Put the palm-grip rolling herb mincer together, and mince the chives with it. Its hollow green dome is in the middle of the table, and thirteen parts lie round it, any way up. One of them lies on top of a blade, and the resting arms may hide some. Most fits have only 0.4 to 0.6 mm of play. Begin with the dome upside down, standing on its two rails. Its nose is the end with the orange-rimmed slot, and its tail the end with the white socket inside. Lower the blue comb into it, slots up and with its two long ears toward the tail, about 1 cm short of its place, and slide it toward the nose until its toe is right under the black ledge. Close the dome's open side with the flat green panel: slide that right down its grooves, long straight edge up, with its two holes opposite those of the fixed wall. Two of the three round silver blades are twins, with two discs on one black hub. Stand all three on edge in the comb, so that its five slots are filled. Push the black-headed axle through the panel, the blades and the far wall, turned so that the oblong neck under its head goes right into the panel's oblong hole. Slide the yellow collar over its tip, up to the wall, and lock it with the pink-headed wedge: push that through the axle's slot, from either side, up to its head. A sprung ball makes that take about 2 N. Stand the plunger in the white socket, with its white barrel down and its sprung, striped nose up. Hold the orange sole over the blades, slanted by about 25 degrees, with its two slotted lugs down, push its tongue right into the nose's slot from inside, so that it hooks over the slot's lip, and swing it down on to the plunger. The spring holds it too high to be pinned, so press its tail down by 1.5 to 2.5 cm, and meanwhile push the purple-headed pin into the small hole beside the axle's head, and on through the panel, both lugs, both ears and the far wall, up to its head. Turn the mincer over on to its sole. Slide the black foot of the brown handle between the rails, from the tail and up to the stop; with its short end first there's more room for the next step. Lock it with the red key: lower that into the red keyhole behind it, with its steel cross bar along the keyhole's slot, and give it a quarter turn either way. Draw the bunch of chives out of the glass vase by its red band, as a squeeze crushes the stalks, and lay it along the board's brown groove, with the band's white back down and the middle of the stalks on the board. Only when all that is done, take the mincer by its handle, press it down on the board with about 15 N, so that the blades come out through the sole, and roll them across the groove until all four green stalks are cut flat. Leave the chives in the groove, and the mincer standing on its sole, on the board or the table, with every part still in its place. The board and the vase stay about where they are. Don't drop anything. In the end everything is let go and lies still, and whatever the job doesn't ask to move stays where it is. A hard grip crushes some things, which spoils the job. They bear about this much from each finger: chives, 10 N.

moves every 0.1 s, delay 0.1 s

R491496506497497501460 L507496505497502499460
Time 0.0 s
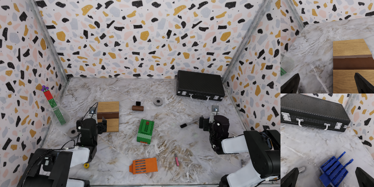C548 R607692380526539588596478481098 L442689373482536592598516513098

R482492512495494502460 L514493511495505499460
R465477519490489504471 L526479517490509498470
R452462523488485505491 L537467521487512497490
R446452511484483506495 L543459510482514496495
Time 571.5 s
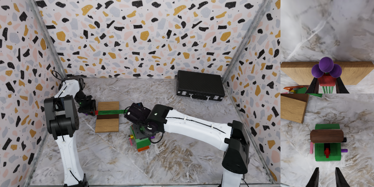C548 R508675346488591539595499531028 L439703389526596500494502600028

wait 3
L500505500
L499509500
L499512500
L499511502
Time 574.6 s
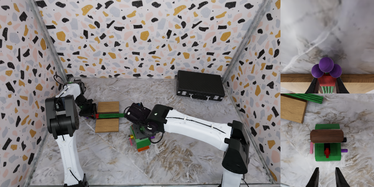C548 R508675346488591539595499531028 L439710389527596500495502600028

L500500502
hold
hold
L500500501500500500514
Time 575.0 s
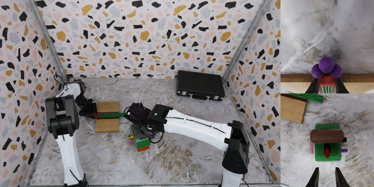C548 R508675346488591539595499531028 L439710389527596500495502600028

L500500501500500500513
L500499501500500500507
L500497500
L500496500
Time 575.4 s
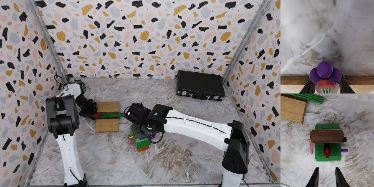C548 R508675346488591539595499531028 L439711390527596500495502600040

L500497500
L500497500
L500497499
L500498498
L500498498
L500498498
L500498498
L500498499
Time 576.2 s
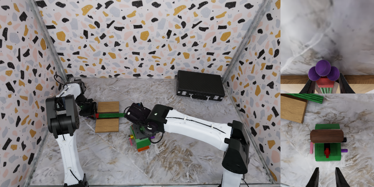C548 R508675346488591539595499531028 L439710390527596500495501600040

hold
hold
hold
hold
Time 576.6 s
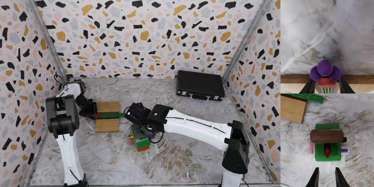C548 R508675346488591539595499531028 L439710389527596499495502600040

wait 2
R509494499500499501500 L497489500501500500511
R518487499501498502500 L493480500501500500511
R537475494501497504500 L491469500501500500506
R550459492502495508500 L489462500
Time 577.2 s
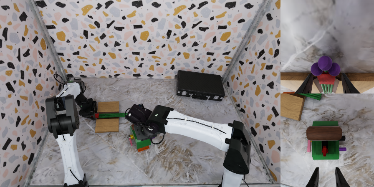C548 R511676345489592538595498532028 L439708390527596499495502600051

R561451494504494511500 L495459497502504499500
R565454495505493510500 L503460495502509498500
R566464501505492506500 L515470492502514497500
R565472506505492503500 L523480492503518495500
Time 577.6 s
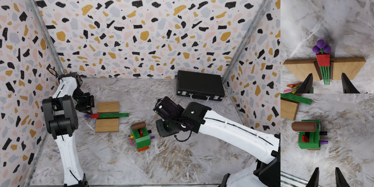C548 R532662344480589541594505534028 L437697391526596501498499600051

R566477512504492499500 L530487491504521494500
R566478513504492497500 L535489494506523493500
R561487513505491495500 L536489495507524492500
R557497511506490495500 L535489494508524491500
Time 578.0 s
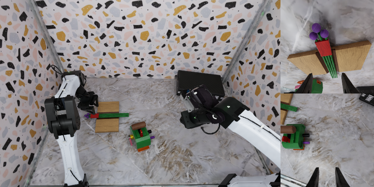C548 R556654351480586547594504533028 L444695390530595499517496599051

R533526508504490496500 L537490492508526491500
R511547509503490498500 L539490491509528490500
R492548509503490501500 L543488489510531490500
R489534512506493503500 L546487487512534489500
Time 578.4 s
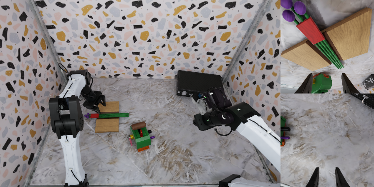C548 R570665352485588544593498536028 L454692389536593498540487591051

R488509514509496505500 L546485485514537489500
R490497513508497505500 L546483483515540489500
R492490511507498504500 L544481483517542490500
R493491507505498504500 L543480482518543490500
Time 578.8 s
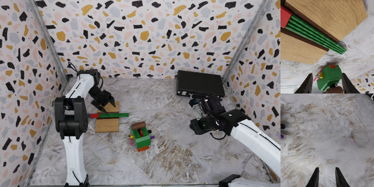C548 R569672354483587546592497539028 L469688385542591494571471565051

R494493505504498503500 L539478480519544491500
R495493504503498503500 L536477480519544492500
R496494503503498502500 L532475479520544494500
R497495501502499502500 L529474480521544495500
